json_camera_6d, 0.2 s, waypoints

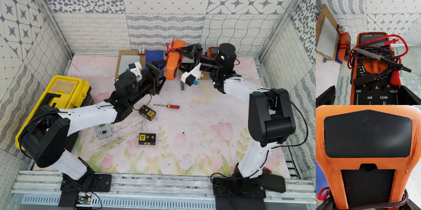R 83 -190 791, -95 -26 18, -1 -54 -84, 78. L 22 -133 769, 69 -61 40, 1 -54 -84, 91. Camera 863, -2 -53 -85
{"right": {"position": [0.083, -0.190, 0.791], "rotation": [-0.319, 0.800, -0.508, -0.010, -0.539, -0.842], "gripper": 0.078}, "left": {"position": [0.022, -0.133, 0.769], "rotation": [-0.726, -0.580, 0.368, 0.007, -0.542, -0.840], "gripper": 0.091}}

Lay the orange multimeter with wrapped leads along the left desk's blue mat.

{"right": {"position": [0.077, -0.185, 0.789], "rotation": [-0.289, 0.816, -0.500, -0.019, -0.527, -0.849], "gripper": 0.037}, "left": {"position": [0.042, -0.148, 0.760], "rotation": [-0.708, -0.599, 0.375, -0.019, -0.514, -0.857], "gripper": 0.092}}
